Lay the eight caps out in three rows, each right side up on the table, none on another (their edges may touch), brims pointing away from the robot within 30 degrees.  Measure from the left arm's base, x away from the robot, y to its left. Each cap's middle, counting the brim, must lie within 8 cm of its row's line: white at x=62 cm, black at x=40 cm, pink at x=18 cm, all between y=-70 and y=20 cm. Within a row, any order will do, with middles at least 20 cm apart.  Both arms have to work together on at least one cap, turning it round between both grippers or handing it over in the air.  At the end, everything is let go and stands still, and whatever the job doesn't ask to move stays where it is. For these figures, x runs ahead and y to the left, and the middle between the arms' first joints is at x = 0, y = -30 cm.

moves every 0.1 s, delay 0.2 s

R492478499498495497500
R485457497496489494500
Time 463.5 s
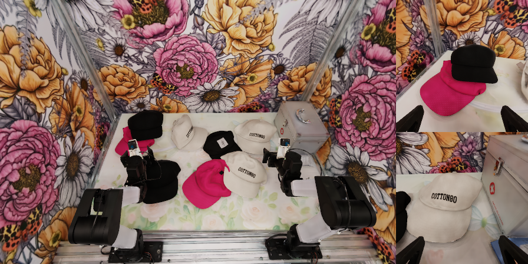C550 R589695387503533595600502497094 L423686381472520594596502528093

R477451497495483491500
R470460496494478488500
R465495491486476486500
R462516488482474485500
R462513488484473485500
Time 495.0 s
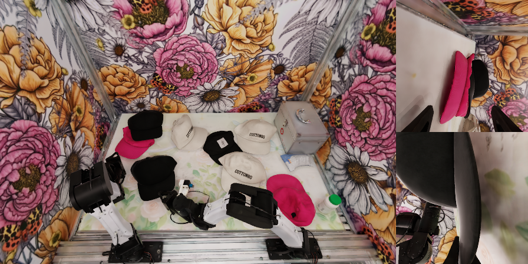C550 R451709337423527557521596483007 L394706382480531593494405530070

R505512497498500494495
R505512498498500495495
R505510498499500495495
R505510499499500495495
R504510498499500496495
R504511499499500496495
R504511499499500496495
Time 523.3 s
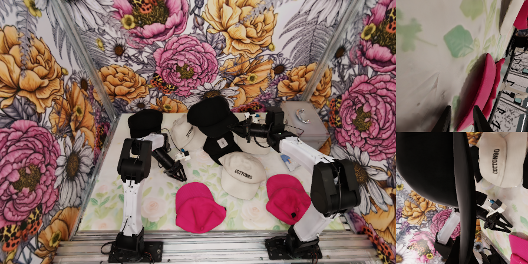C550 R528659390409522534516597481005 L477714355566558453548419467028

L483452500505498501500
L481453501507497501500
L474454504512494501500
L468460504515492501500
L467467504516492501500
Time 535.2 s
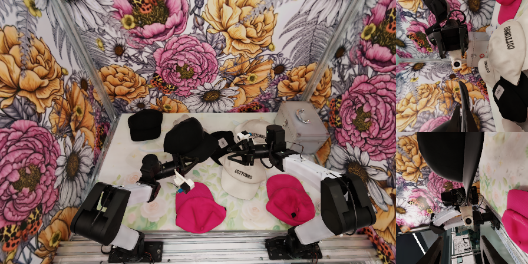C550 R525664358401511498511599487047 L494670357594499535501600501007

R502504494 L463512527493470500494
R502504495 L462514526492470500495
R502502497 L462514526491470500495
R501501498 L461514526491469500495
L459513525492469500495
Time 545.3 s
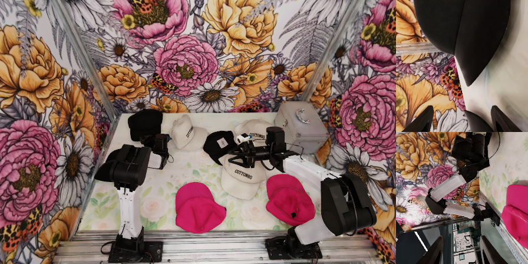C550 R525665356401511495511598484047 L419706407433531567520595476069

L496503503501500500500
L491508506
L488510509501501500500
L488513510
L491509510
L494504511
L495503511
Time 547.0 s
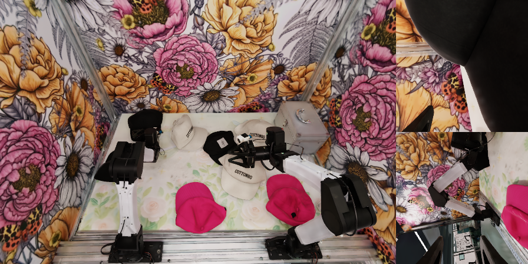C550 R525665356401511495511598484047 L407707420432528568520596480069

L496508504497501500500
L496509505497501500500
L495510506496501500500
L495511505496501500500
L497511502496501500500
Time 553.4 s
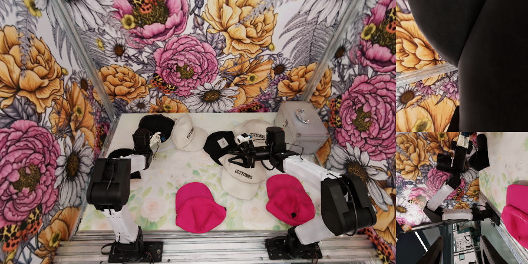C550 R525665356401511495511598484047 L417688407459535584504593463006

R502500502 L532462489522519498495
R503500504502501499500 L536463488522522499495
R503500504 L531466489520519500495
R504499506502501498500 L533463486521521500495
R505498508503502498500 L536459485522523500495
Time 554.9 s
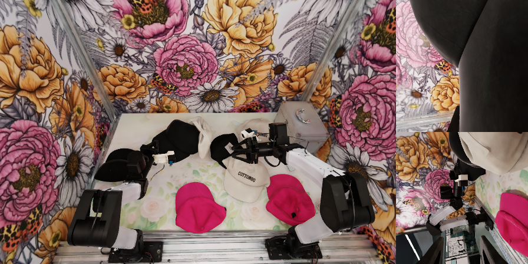C550 R529664360401515499515598492047 L447676386522512597492599490005

R509500506503501497500 L532468475518520500496
R510500505503500497500 L534468472518522500496
R508500505503500497500 L528472476517518500496
R509499504503500497500 L530473473517520500496
R510499502503499497500 L532474471517522500496
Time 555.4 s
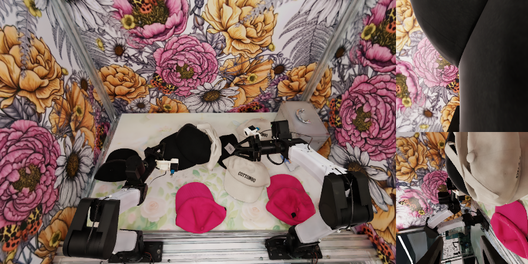C550 R532663362402519502518598497047 L458671378544504590491600500005

R508499502502499498500 L525476475516518500496
R509498501503499497500 L527474472516519500496
R509498498503498497500 L530475470517520501496
R507498499502499498500 L524477474515517500496
R507497497502498498500 L526479472515518500496
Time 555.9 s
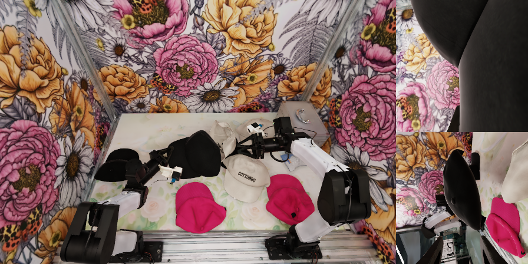C550 R535662363402522502522598502047 L468668370564498577491599510005

R506497494501497498500 L527480470515520501496
R505496496501497498500 L523482474514516500496
R504495494502497498500 L525481471515518500496
R502496491501496498500 L527480470515519500496
R502496493501496499500 L521482475514516500496
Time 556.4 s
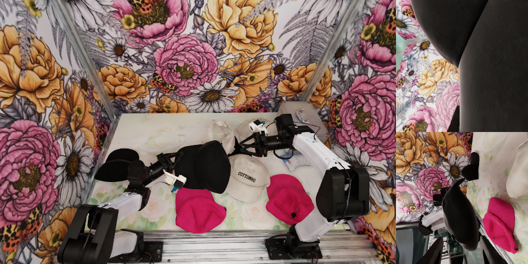C550 R537660363403524501524597509047 L479664361581494558493598519005

R499494492501495499500 L523480474514517500496
R497494489501494499500 L525478473516519500496
R497495489499494499500 L522477478515515499496
R494494487500493500500 L523478476515517499496
R490494483499491500500 L525480475514518499496
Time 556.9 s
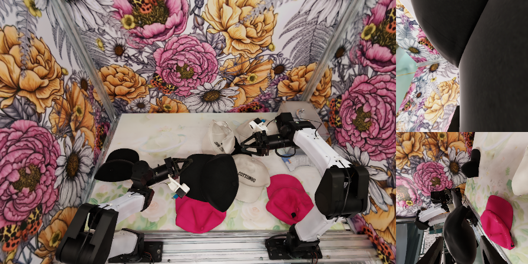C550 R538657361404526498526595515047 L490662350593493537497596526005

R490496484499492500500 L521482480513515499496
R486494481499491500500 L523484479512516499496
R484494479499490500500 L524488478511517500496
R486495482498491500500 L521490482509514500496
R484495481498490500500 L513493491507508499496
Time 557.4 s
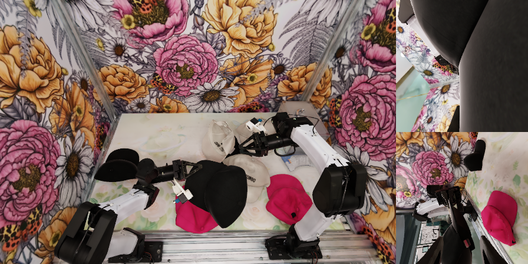C550 R534655356404527490525595521047 L499657340599491513503593536005

R484497481497490500500 L504497500505502498496
R483497480497490500500 L502498504505500498496
R485497481497491500500 L501497505504499498496
R488498484497493500500 L501496505505499498496
R490498487497494500500 L501495505505499497496
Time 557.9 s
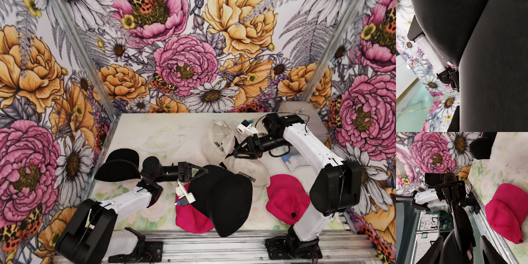C550 R528653350406528478522594526047 L504656336600493502506592539005

R491499489496495500500 L501495505505499497496
R492499490496496500500 L500493503505499497496
R492499490496496500500 L499492501504499497496
R492499490496496500500 L499492501503499498496
R493499491496496500500 L499495501
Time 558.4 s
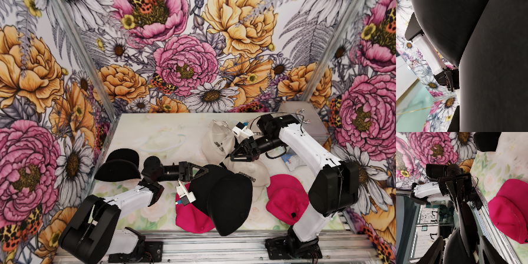C550 R525653346408528472520594528047 L504656337600492502507591540005

R495499493496497500500 L500498501
R497499495496498500500
R498498497496499499500
R498498497496499499500
R498498497496499500500
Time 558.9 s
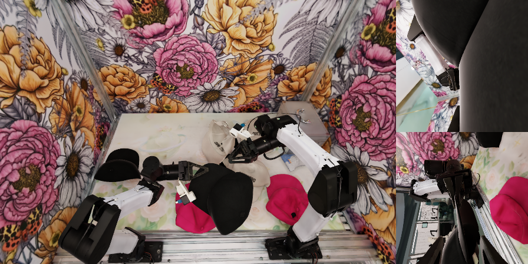C550 R523653344409528469519594528047 L504655337600490502508590543005

R499500497496499500500
R499500498497500500500
hold
R500498499
R500498500
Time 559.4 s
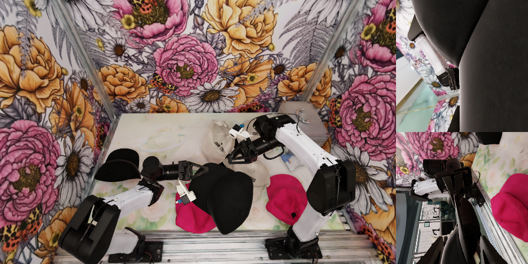C550 R523653343409528468520595526047 L504655337599490502508590543005

R500498500
R500498500
R500498500
hold
R500498500
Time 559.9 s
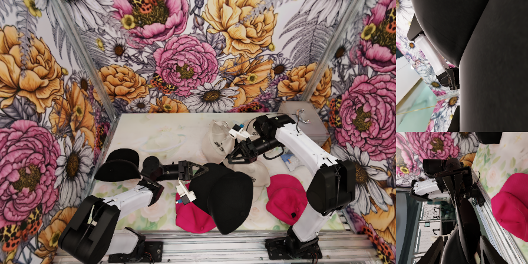C550 R523653343410528468520595525047 L504655337600491502508590542005

hold
R492502497502496504500
R483506494504493507500
R477509492504493507500
R477512494502495505500
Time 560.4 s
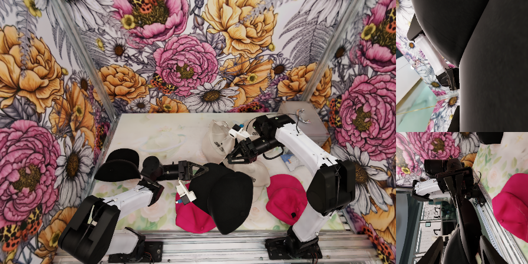C550 R522652342409526467518595526047 L504655337600491502508590542005

R484511499
R487505500
R489501500
R489500497
R490499498
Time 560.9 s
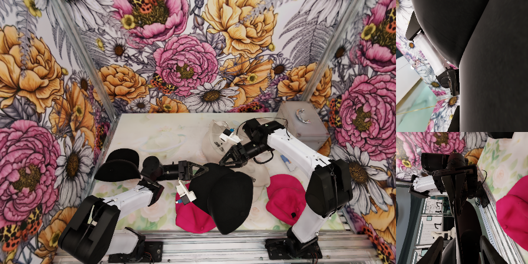C550 R514656340410523462512595527047 L504655337600491502508590542005

R491500499
R491501499
R491502499
R493501499
R496500501
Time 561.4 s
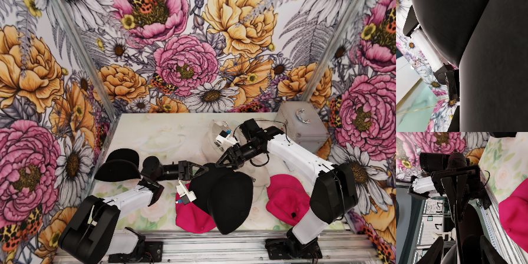C550 R511657338410522462512596526047 L504655337600491502508590542005

R498500501503501500500
R499500501503501500492
R499501500503501500492
R499501500503501500484
R500501500502500499484
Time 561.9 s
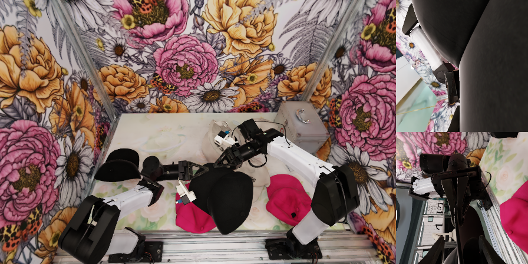C550 R509656338410521462512596526042 L504655337600491502508590542005

R500501501502500499484
R500502501502500499484
R500501502502500499486
R500501502501500500489
R500500501501500499491
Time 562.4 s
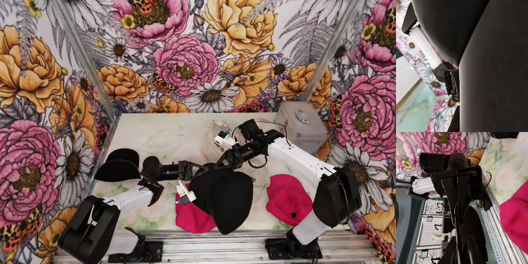C550 R509656338410522462511596527014 L504655337600491502508590542005

R500503502499501498492 L500502500
R500507503498502495494 L500506501497500501496
R500509504497503494495 L501508502496500502496
R500509504497503494495 L501508502496500502496
R500509504497503494495 L501507501496500502496
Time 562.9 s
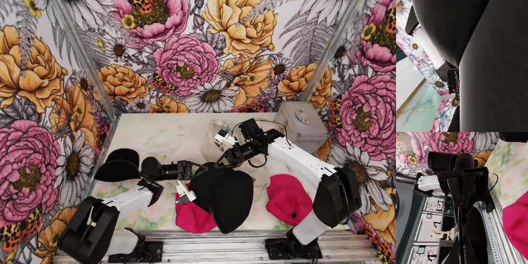C550 R509654337410517461504595531006 L504653337599489502509589546005

R500509504497503494495 L501507501497500502496
R500509503497503494495 L501507501497500502496
R500509503498503494495 L501506501
R501509503498503494495 L501506501
R501509503498503494495 L501507501
R501509503498503494495 L501507501
R501509503498503494495 L501507501
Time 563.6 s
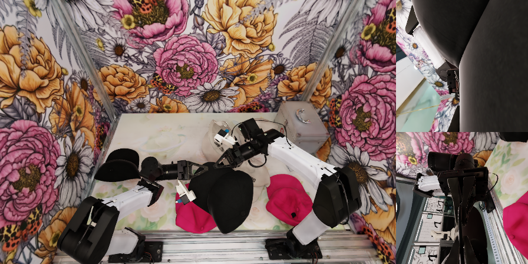C550 R509654337410517461505595531006 L504653337599489502509589545005

R501509503498503494495 L501506501
R501509503498503494495 L501506501
R501509503498503494495 L501506501
R501509503498503494495 L501506501
R501509503498503494495 L501506501
R501509503498503494495 L501507501
R501509503498503495495 L501507501498500502540
R501509503498503495495 L501507501498500502540
R501505501 L501500500501500500531
R500492496503496507496 L500491497506501497505
R499489495504495509496 L499487495508501496500
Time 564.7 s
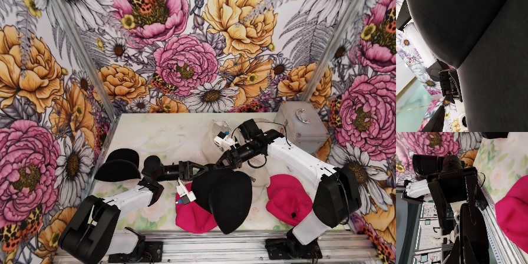C550 R509659338411528465519595525005 L504658338600493504504593537044

R499488495504495510496 L499487495508502496500
R499488495503495509496 L499487496507502496500
R500489495502496508496 L500489496506501497500
R500490496501497507496 L488493498504501498500
R500492497499498505496 L477498499
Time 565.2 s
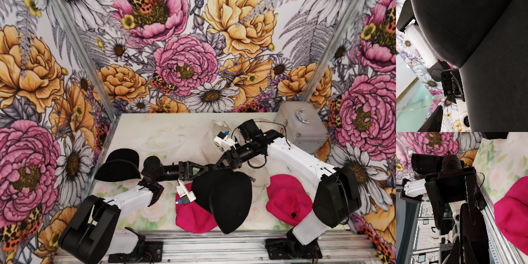C550 R509659338411527464517594528005 L504656338600492504506591540047

R500493497498498504496 L467501498
R500494498498499503496 L462504497
R500495498498499503496 L474489501498499499500
R500496499 L485474505498496498500
R500498499 L494464510497494497500
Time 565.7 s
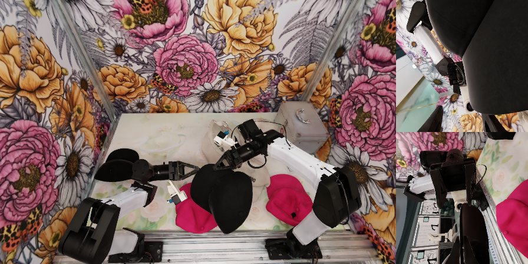C550 R509657338410524463513595530005 L494655338599490504508589544047

L494456515497491497500
L493457520494489497500
L493460522491487496500
R493504509501502495496 L492461520490486496500
R486509517503504490496 L490461518489486496500
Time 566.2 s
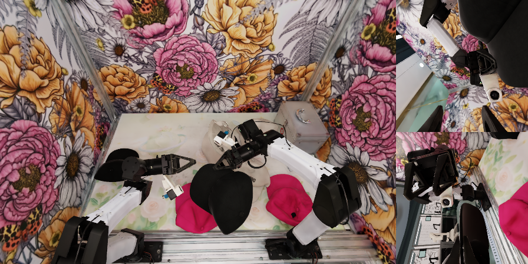C550 R509657337410522462511595529004 L492639337599485506510586551047

R480514524504506486496 L489460515489486496500
R475516531506508484496 L487460511490486496500
R473518532507509483496 L486461509489486495500
R473517534507511483496 L486463507489485495500
R472516539508514483496 L489477510489488497500
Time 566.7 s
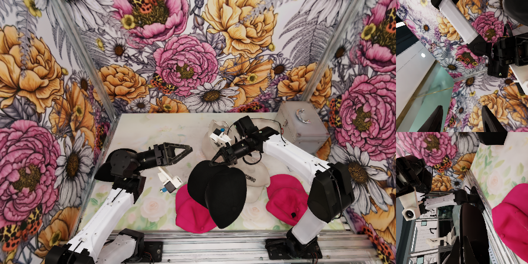C550 R504659343411531467522593529004 L489621337596479517509585551047

R470514542508516484496 L492491513490491498500
R473511540508516486496 L495503516490493500500
R472509542508518488496 L496506516491494500500
R471507544509519489496 L496504515492494500500
R472505542509518491496 L496502513494495499500
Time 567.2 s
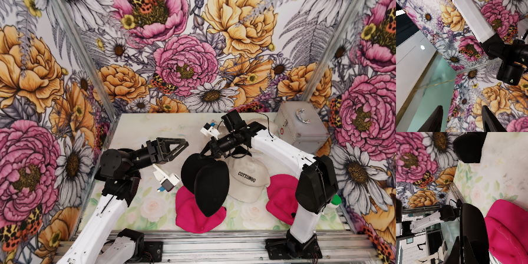C550 R495664355414548480541586529004 L487612335594477524509587549047

R470504544509520492496 L497501510495496499500
R469505545509522494496 L498499506498497500500
R472503541509521496496 L499498502
R470503543510522498496 L499498500
R468502546510524499496
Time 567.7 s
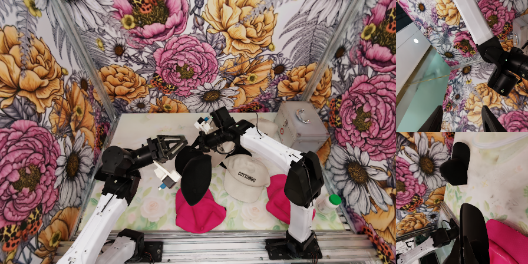C550 R485667366418557499555580524004 L486614339593478530507590544047

R472498542510521501496
R470497542511523503496
R469496543511526505496
R465493546512528508496
R463491546512530511496
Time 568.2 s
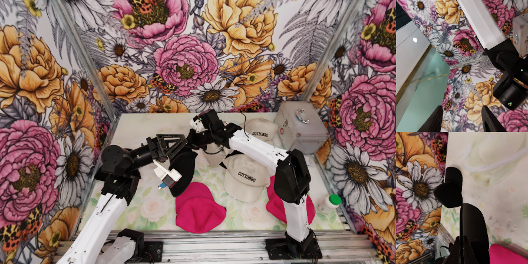C550 R476672377421559518562578514004 L485613340593479531506590544048

R466487544511530513496
R468481543511531516496
R475486537511525515496
R483491530510520513496
R490494523509515509496
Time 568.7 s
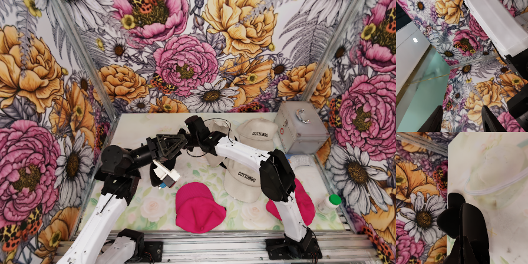C550 R464677386426552542558581501004 L485613339593478531506590544048

R494499518508511507496
R495503513507508504496
R495506510506506503496
R495507509506506502496
R495506508506506502496
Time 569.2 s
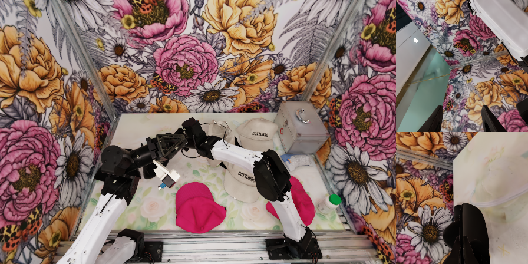C550 R462678391427545551552586498004 L485613339593478530506589544048

R495505508506505502496
R495505508506505502496
R495504507506505502496
R495502507506505502496
R496499507506505502496
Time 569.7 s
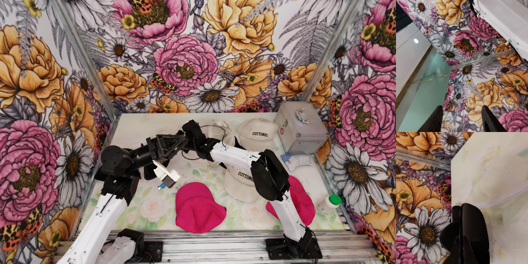C550 R462682391427545552552586498004 L486613339593478530506589545048

R495497507506505502496
R496496507506505502496
R496496507505505502496
R496497507505505502496
R496497506504504501496
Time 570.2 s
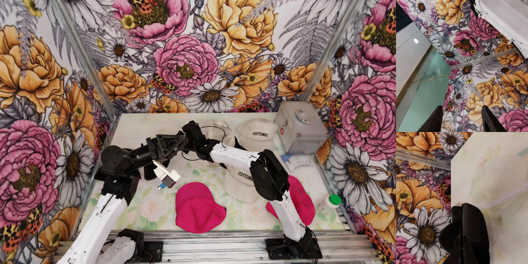C550 R462683392427544552551586498004 L486613339593478530506589545048

R498498505503503501496
R500497504502502501496
R500494503
R500495502
R500497501
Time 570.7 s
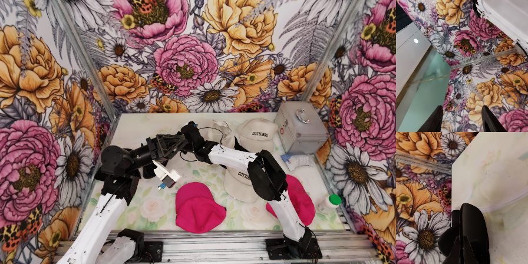C550 R461683393429542556550586499004 L486613339593478530506589545048

R500497500
R500497500
R500497500
R500497500
R500498500
R500498500
R500498500
R500498500
R500497500
R500498500
R500498500
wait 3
